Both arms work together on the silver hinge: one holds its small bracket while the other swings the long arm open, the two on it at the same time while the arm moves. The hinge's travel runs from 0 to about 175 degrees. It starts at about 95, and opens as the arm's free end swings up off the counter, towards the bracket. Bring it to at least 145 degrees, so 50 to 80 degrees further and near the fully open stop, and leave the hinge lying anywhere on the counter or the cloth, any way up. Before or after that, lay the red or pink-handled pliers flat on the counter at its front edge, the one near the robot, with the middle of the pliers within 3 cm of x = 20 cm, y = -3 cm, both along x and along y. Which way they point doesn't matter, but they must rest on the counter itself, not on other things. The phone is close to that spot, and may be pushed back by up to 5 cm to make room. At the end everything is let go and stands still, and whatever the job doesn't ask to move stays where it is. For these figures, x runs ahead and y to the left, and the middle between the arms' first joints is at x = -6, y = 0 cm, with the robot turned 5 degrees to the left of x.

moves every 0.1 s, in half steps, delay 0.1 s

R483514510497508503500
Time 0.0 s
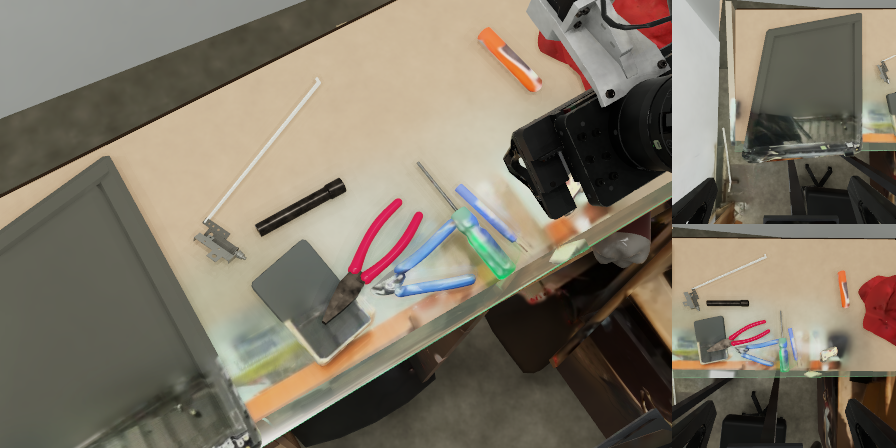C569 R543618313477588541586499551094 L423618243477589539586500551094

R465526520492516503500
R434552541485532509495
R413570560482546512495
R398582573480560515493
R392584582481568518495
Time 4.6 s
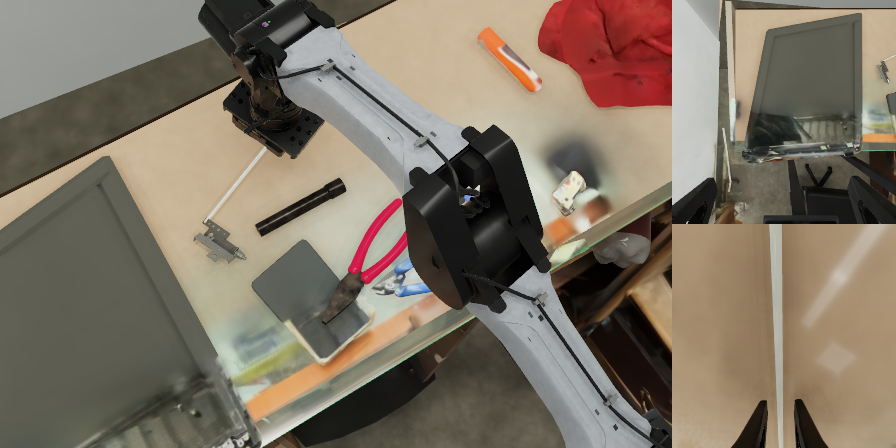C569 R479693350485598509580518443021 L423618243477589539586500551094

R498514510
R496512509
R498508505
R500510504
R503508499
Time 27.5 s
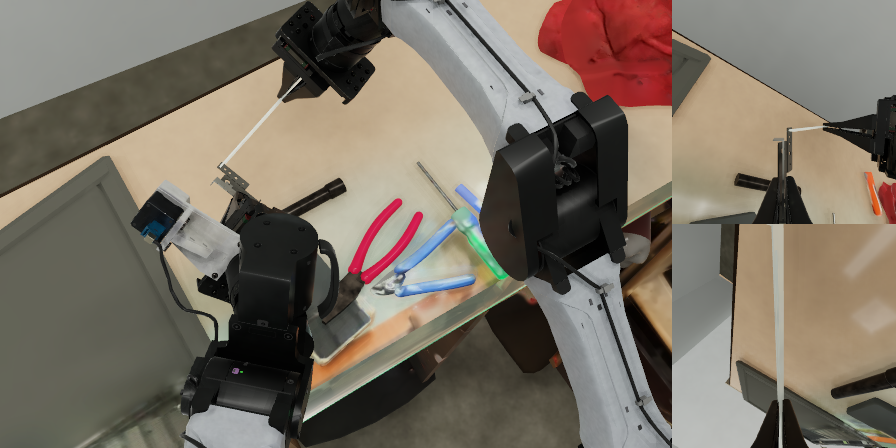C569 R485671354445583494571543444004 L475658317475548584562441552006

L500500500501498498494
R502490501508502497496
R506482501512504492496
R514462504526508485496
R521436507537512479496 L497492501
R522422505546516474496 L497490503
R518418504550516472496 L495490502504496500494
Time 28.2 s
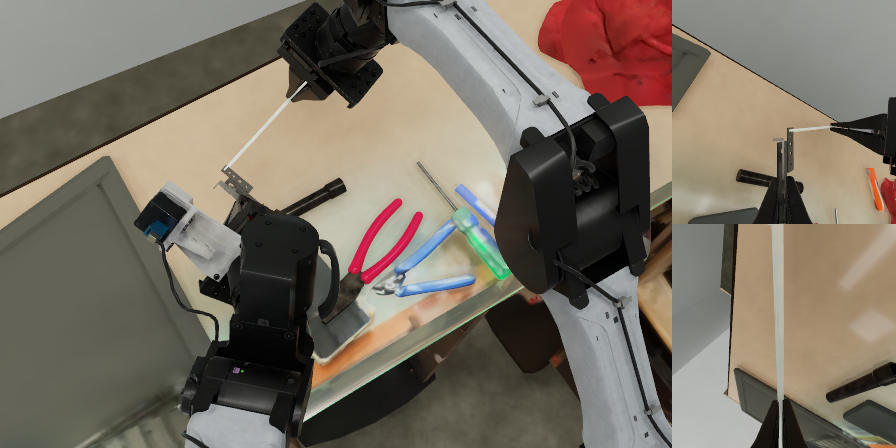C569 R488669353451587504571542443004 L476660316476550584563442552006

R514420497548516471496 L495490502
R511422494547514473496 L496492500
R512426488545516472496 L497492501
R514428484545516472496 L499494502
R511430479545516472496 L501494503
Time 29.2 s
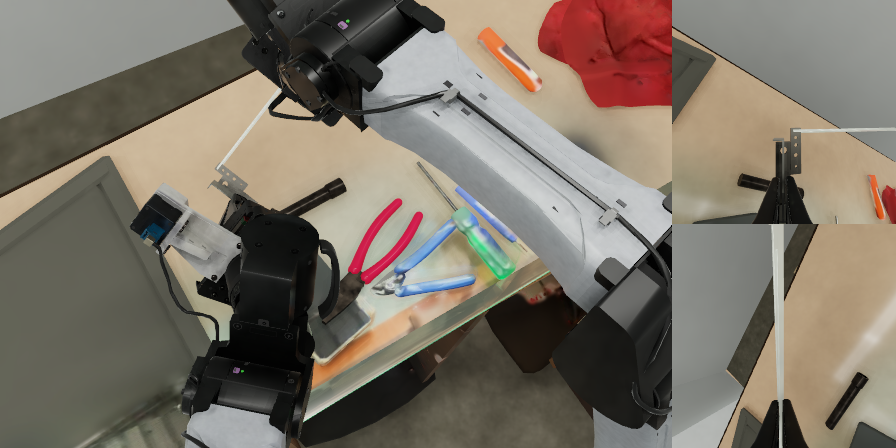C569 R491645348489581558577544453004 L474659316473548583561442554006

R506464476526512481496 L505496502
R503462473526512481496 L504496502
R503472479520510485496 L504496502
R504476480516508488496 L504496502
R506480481516508489496 L504496502
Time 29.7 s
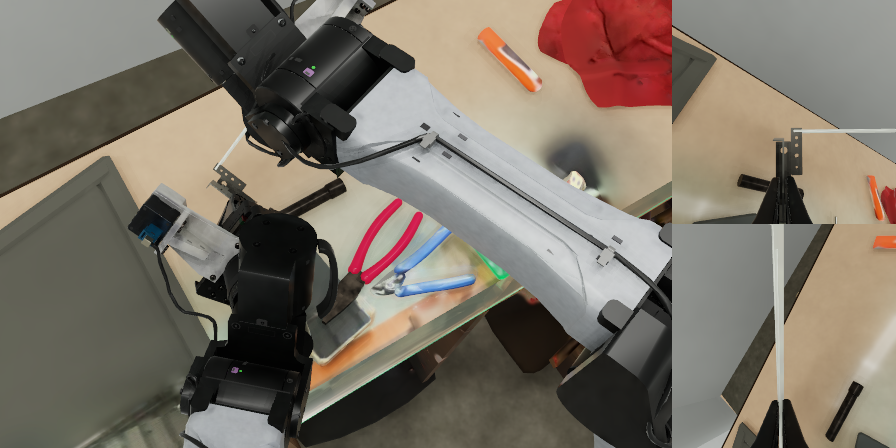C569 R490639344500572569579543455005 L474659316473548583561441554006

R504480480516508488496 L504496500
R503480479516508488496 L504496502
R503480479516508488496 L502496501
R503480479515508487496 L504496502
R503484484511506490496 L504496502
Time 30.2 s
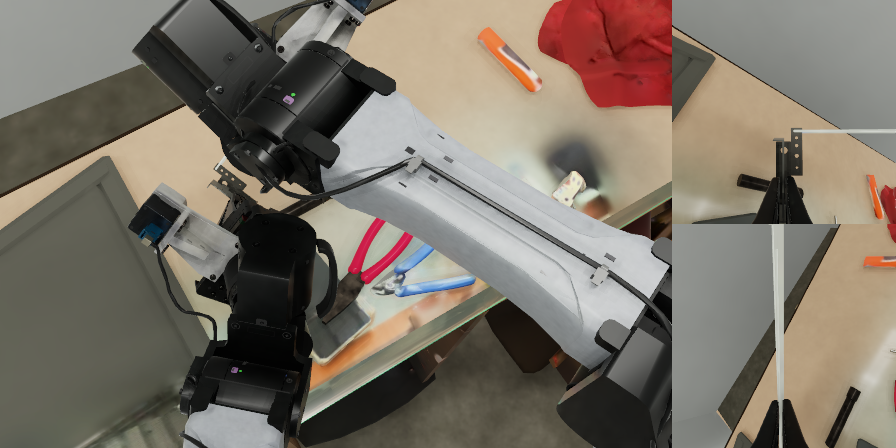C569 R490636342507565575579542456005 L474659316474548583561441553006

R503490488508504492496 L502496501
R504494491504502495496 L503496499
R503494493
R503494493
R503494493
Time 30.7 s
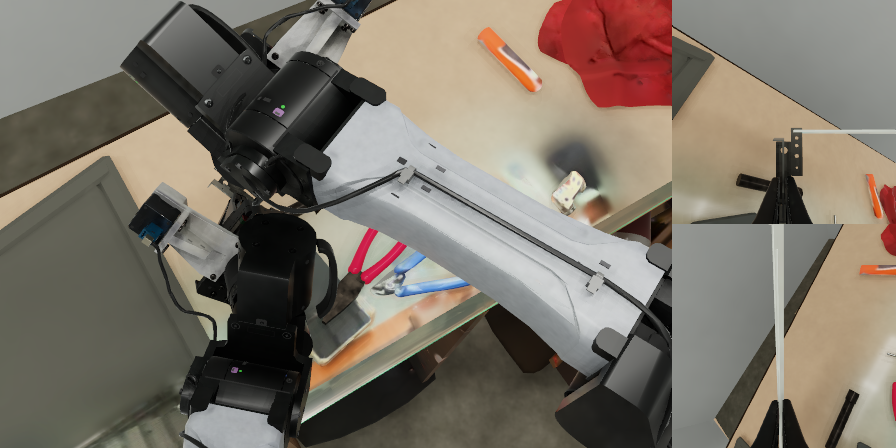C569 R490636341509563577580542456005 L474659316474548584561441553006

R503496493
R502498495
R502500495
R502502496
R502502496
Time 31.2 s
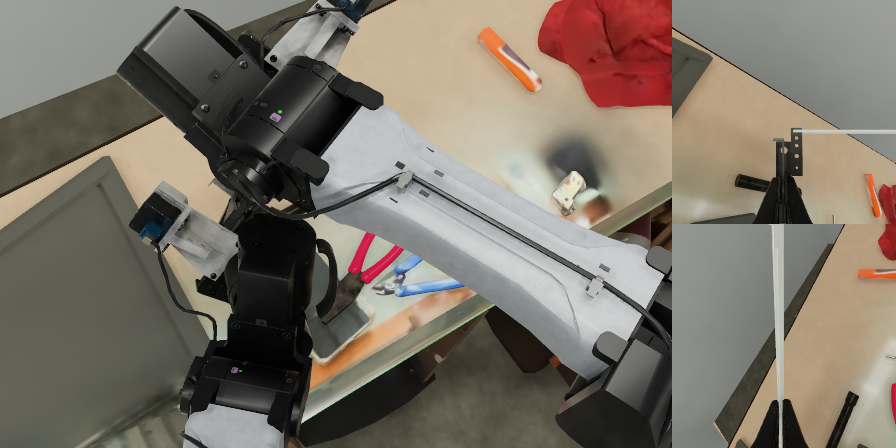C569 R490635341510562578579542456005 L474659317474548584561441552006

R502502496
R502502496
R499504497
R499504497
R499504497
R499504497
R499504497 L498502499500500500524
R499504497 L498502499500500500524
L498504499500500500519
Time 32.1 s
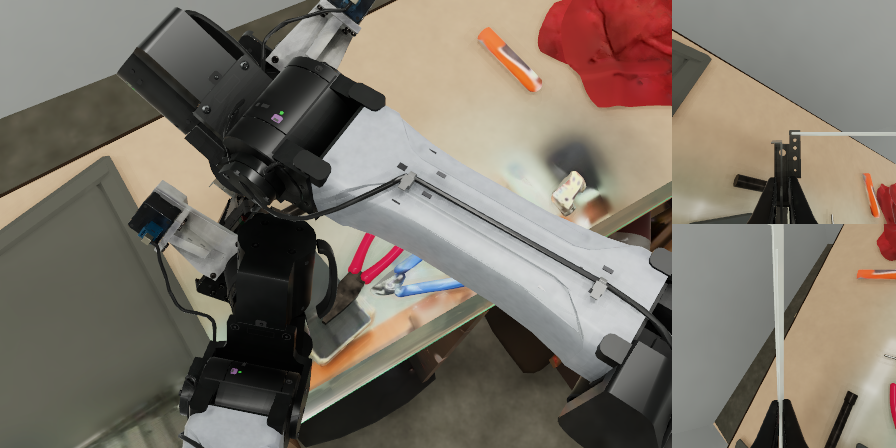C569 R490635340511563577580541456005 L475657317475547585561440551020

R499494508 L500520496493500501500
R499494508 L500522496493500501500
R499494508 L500522496493500501500
R499494508 L504514482492500503506
R499494508 L507506468492500503506
R497494507 L516492439492502503518
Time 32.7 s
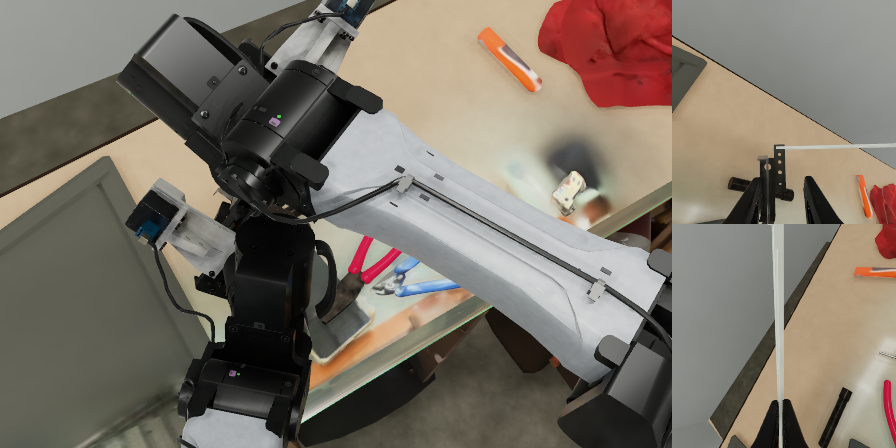C569 R490636339510564576581539456005 L475656317475546585561439550033

R497494507 L525476419489506504515
R505512518497504507496 L534490432478524515508
R515530526490508509496 L537514455465542524500
R532564547476514516496 L539552476452558534500
R543596561463518519496 L547570483446570539500
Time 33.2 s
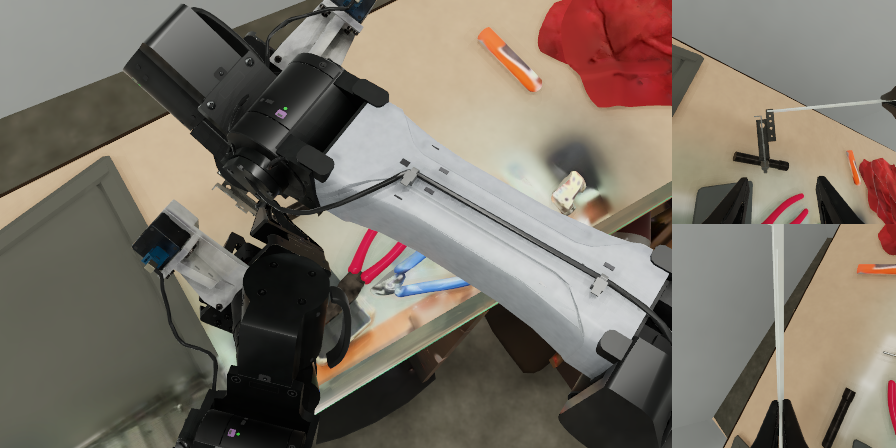C569 R492637342509566574578541453004 L482651307486551585572446544049

R546624568453520523496 L548564490446574539500
R544634569449520528496 L544568493445576541500
R539630565447518531496 L544576489443578540500
R539624561446518533496 L545578483440580541500
R538624558446518533496 L543578477441580540500
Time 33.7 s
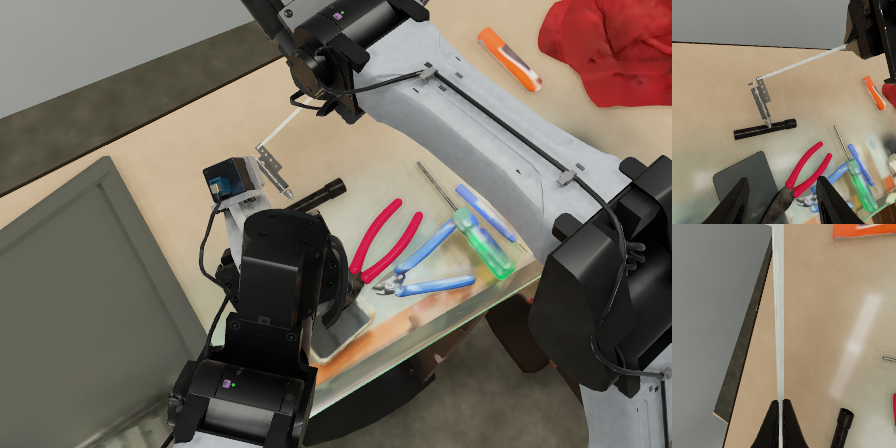C569 R504658357509584553566535433005 L490656308505567574593470520049

R539626556444518532496 L542576475441580540500
R535626546446516529496 L538578469441580540500
R531624538449516526496 L538578464439580539500
R516612514460510517496 L538578458439580539500
R502598496471506511496 L537578455437580538500
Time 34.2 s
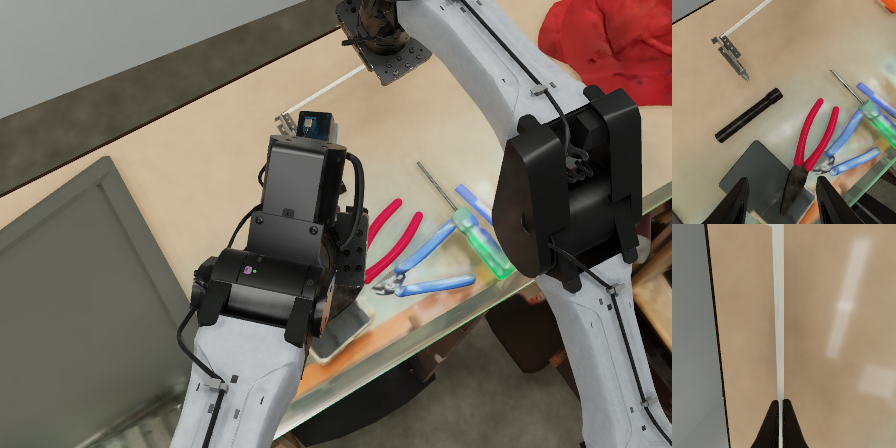C569 R514683374497596527550524417004 L498664312515587546597495478049

R495574482480502506496 L539584451438576536500
R487552485487502505496 L535588450442570533500
R490538489490502502496 L518576444452548525500
R494534489491502500496 L503556443462530516500
R497530488491502500496 L492534448471516511500
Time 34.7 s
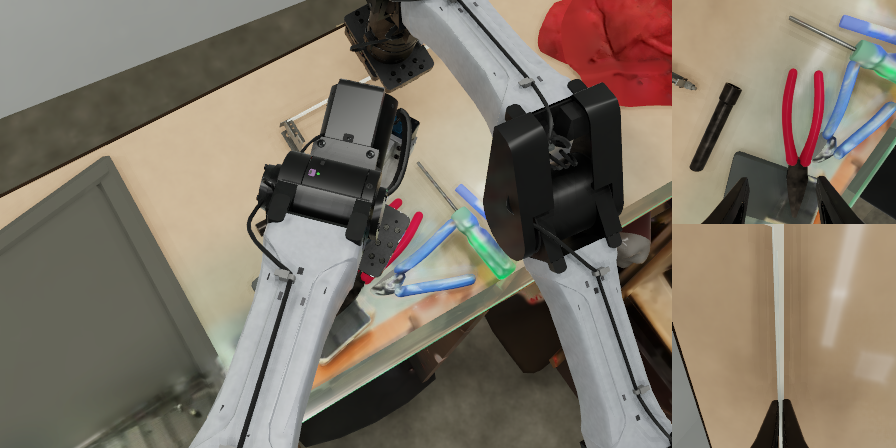C569 R514690373495598521550520416004 L505674311512597521584502446049

R496524489493502501496 L492522464480510506500
R496522489493502501496 L495520472482506505500
R496522489493502501496 L496524474485504504500
R499522488494502499496 L497522477485504504500
R498518490494502499496 L499518482488502503500
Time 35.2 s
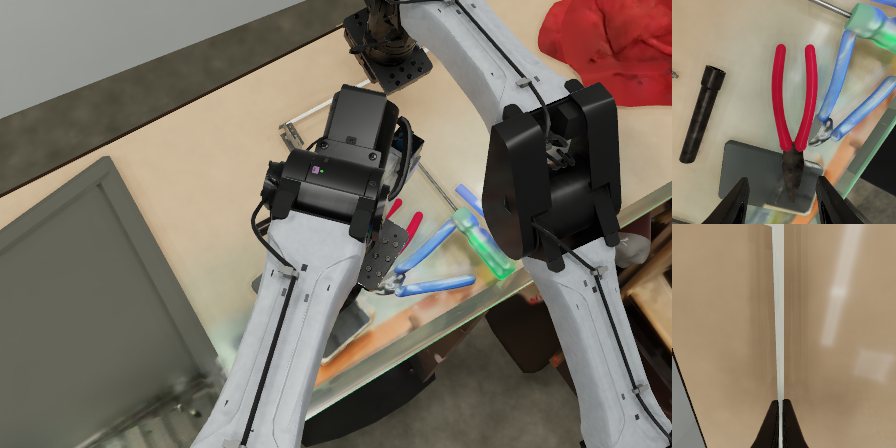C569 R513691373494598520549520415004 L504674308510598516582501443049

R500512491 L499512488493502501500
R501508494 L501504494
R503506497
R503506497
R503504497
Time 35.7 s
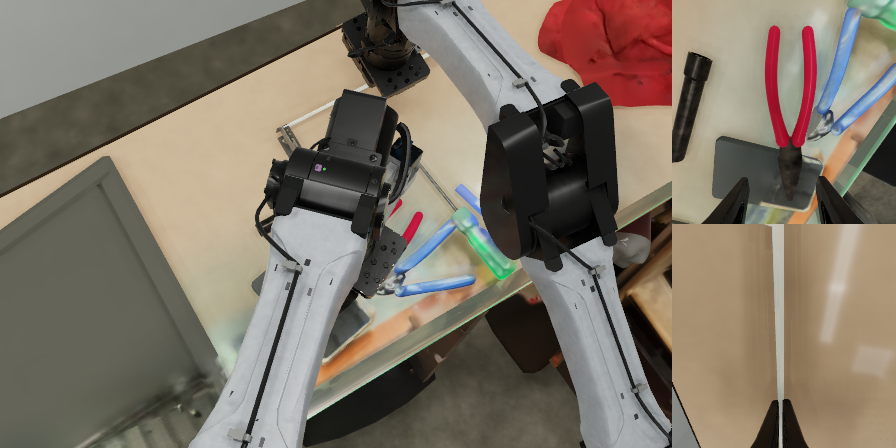C569 R513693372493598518548519414004 L504677306509599512581499442049

R505504498
R504502500 L502496501
R503502499 L503492503
R504502500 L505490504
R504502500 L503492503
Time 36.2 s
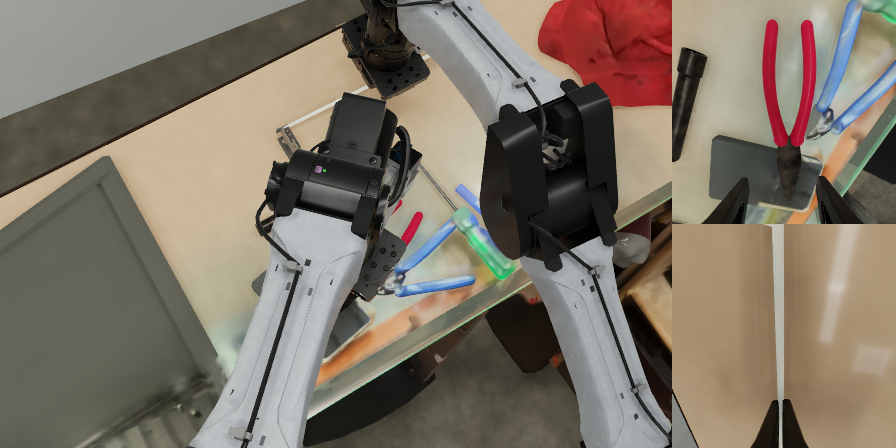C569 R513693372494598518548519414004 L504677306509599511581499442049

R504502502 L503492503
L501492503
L501492503
L500492500
L500492500
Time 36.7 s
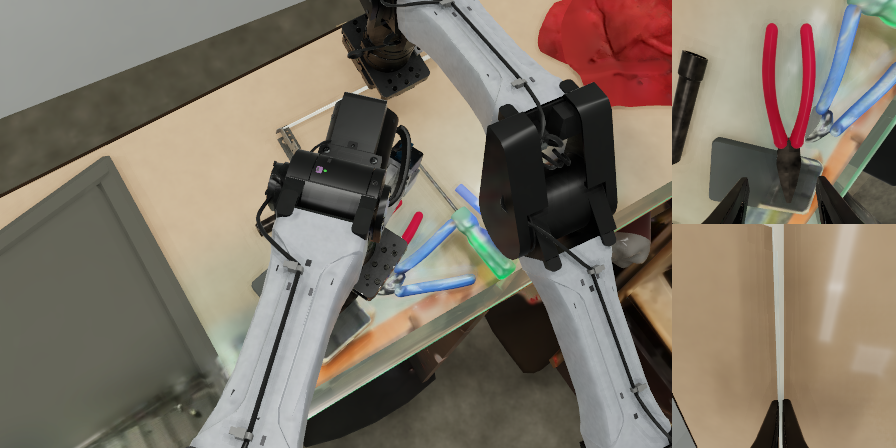C569 R513693372494598517548518414004 L504677306509599511581499442049

L499492502
L500494500
hold
hold
hold
hold
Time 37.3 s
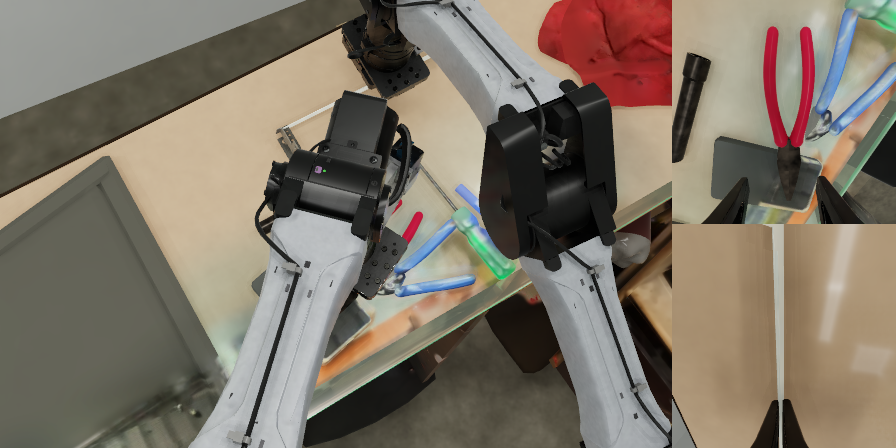C569 R513693372494598517548518414004 L504676306510599512581499442049

hold
R502500501501500498514 L508522501500500500495
R502500501501500498514 L515546505500500500495
R502482496500500500512 L519560506500500500494
R498462490 L519568511
R507436488498502505500 L513570515
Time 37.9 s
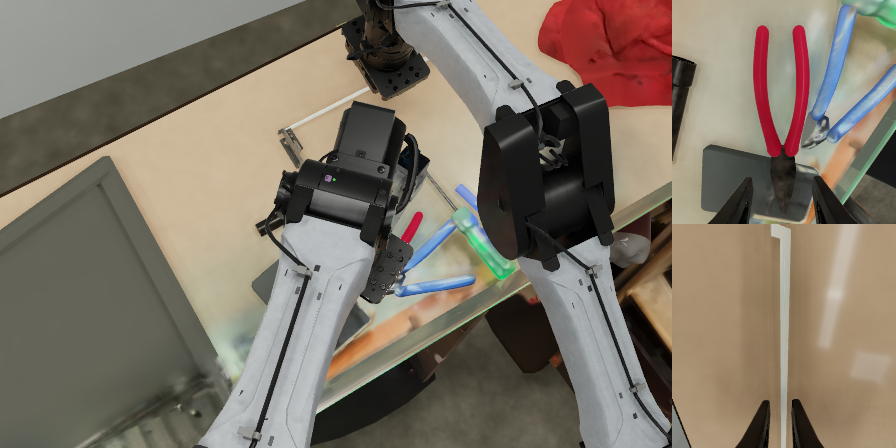C569 R514693372498598519550518415018 L506680306510599513581499441043

R516410489499502508500 L507576514
R511410496501502512500 L502574510495496502500
R529406504503502512512 L498566504492496503500
R545404511505504513512 L498554499492498503500
R552402516507504514507 L497546497492498503500
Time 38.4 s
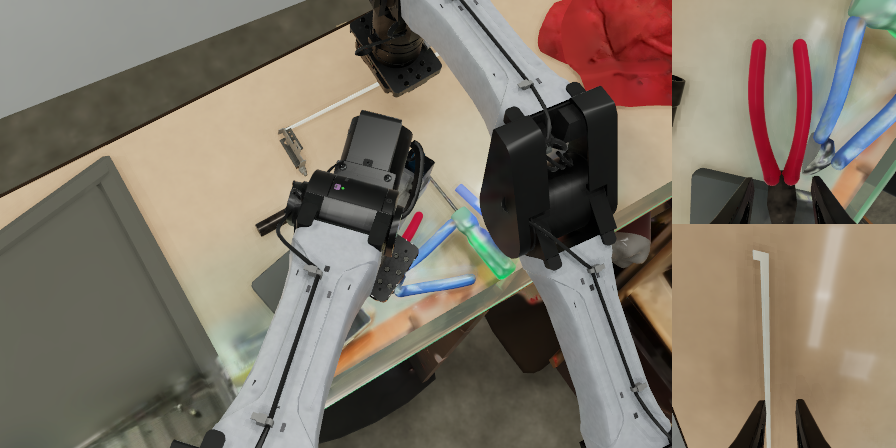C569 R518689370501599514551511415026 L508685308511598516581500441042

R535406515511502516500 L497546497492498503500
R522404514512500516510 L496544494491498505500
R512406512512500518510 L496540494492498503500
R509412510510500517506 L496528494494498504500
R507416510510500517500 L496510498
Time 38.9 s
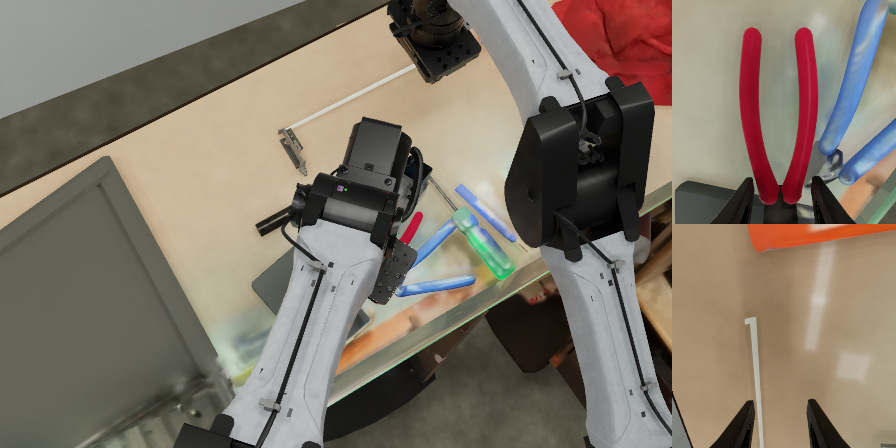C569 R528684372502599513550511414039 L508690308510599512581499442042

R509426508510502517500
R507438503506502516500 L499496502
R503438503508500517500 L499496502
R499434506508500517500
R500432509510500517500 L499496502
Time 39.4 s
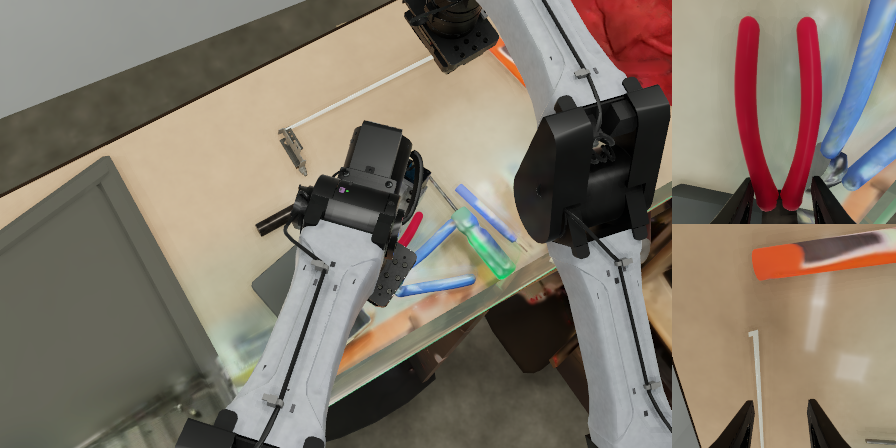C569 R532681373502599514551511414040 L508691307509599512581499442042

R496434509509502519500 L499496502
R494450504505502518500
R488456501505502518500
R485464500505502518500
R485470500504502517500 L499496502
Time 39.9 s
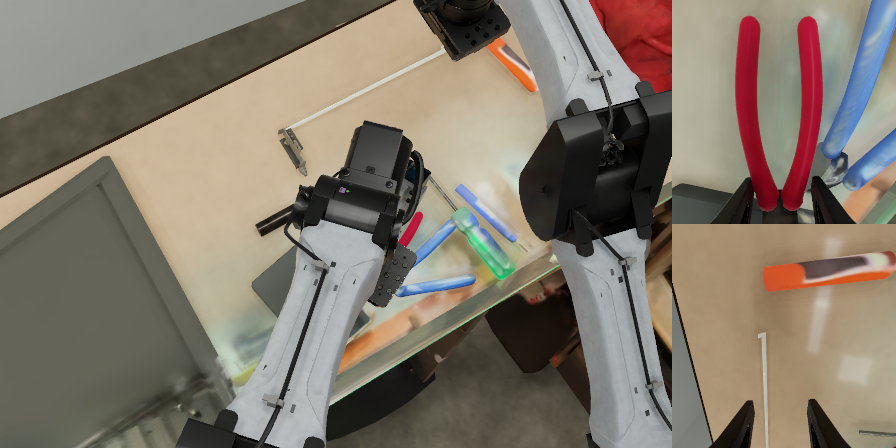C569 R534676374501599515551513415040 L508691307509599512582500442042

R484466502506502516500
R486456507509502515500
R490458509510502513500
R493462506509502508500
R495476507507502505500
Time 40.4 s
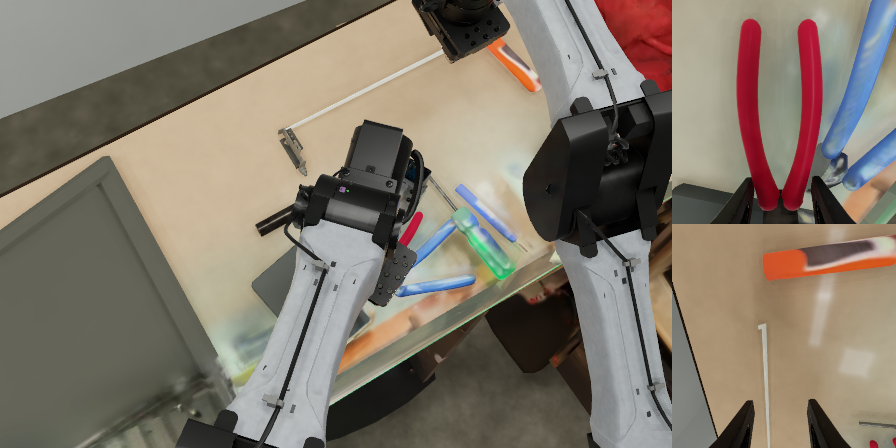C569 R532673374495598517550517415040 L508691308509599512582500442042

R499494502
R500512500
R501514498
R501514498
R501514498
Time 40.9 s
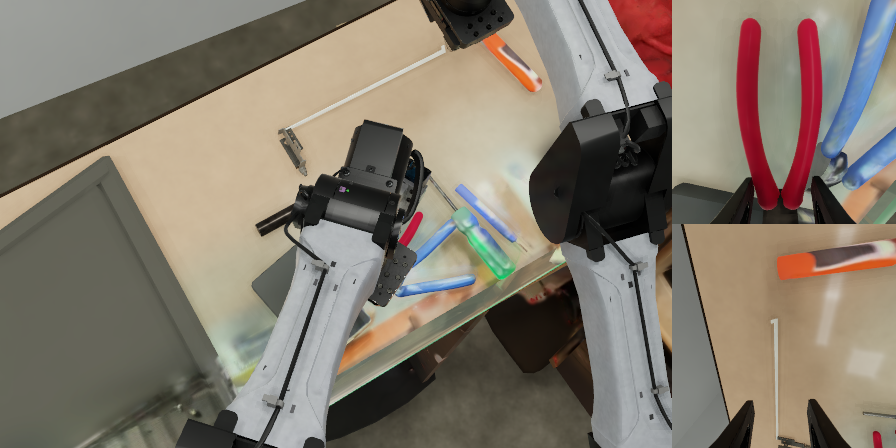C569 R532670374493598519549520415040 L508691308509599512582500442042

R501514498
R501514498
R501514498
R501512498
R501512498
R500510500
R500510500
R502508501
hold
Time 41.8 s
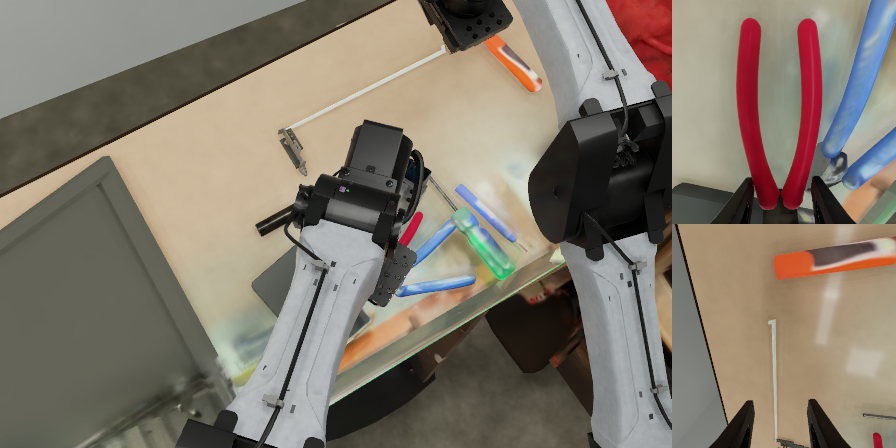C569 R532672374494598518549518415040 L508691308509599512582500442042

R502496501
R502492501
R500492500
R500492500 L500500500500500500460
R500492500 L502500501501500498460
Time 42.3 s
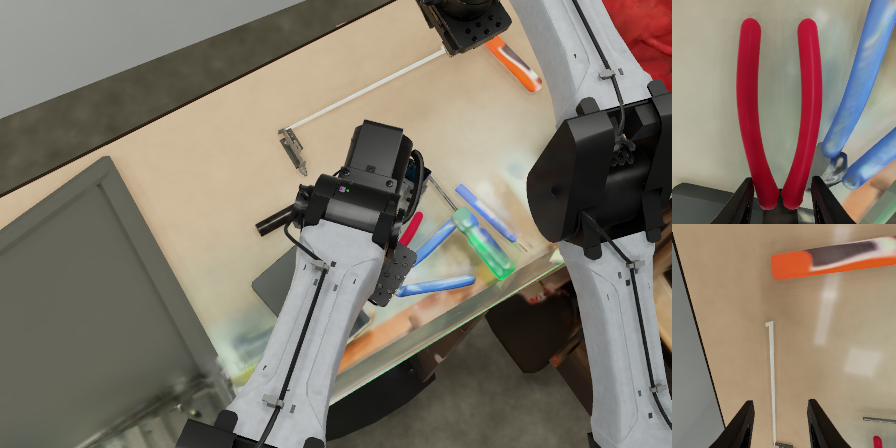C569 R532673374494598517549518415040 L508691308509599512582500442028

R500492500 L502500501501500498472
R500492500 L502500501501500498472
R500492500 L503500499501500498472
R500492500 L502484501
R500492500 L502470501
R500492500 L501438503
R500492500 L502410505
R500494500 L495404481503508497490
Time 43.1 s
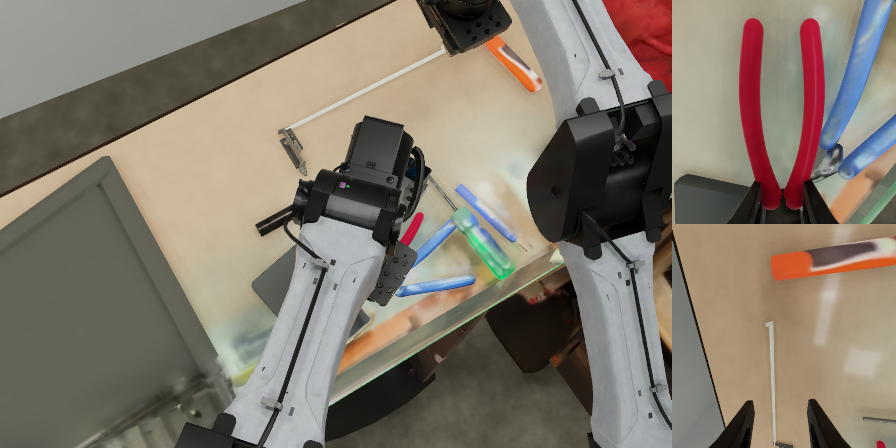C569 R532673374494598517549518415040 L508685308509599512582500442028

R500494500 L488416449502516496490
R500494500 L479446412499524497490
R500494500 L476458404504528495490
R500494500 L480470417512530492490
R500494500 L484478432517532490490
